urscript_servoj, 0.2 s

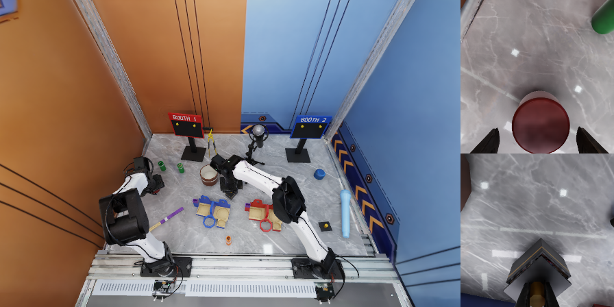R joints 49 136 121 -71 4 44, 325 45 52, 11 0 -99, 8 -100 1, 13. L joints 19 95 57 -30 -4 -10, 337 438 48, 33 19 -93, 50 -87 0, 71. Camera -122 41 892, 63 1 -78, 1 -100 -1
servoj([0.8513, 2.3756, 2.1098, -1.2444, 0.0738, 0.7666]) # right
rq_move(220) # right
servoj([0.3351, 1.6630, 0.9932, -0.5263, -0.0731, -0.1748]) # left
rq_move(60) # left

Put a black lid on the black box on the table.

servoj([0.8403, 2.3772, 2.1124, -1.2354, 0.0609, 0.7516]) # right
rq_move(241) # right
rq_move(61) # left
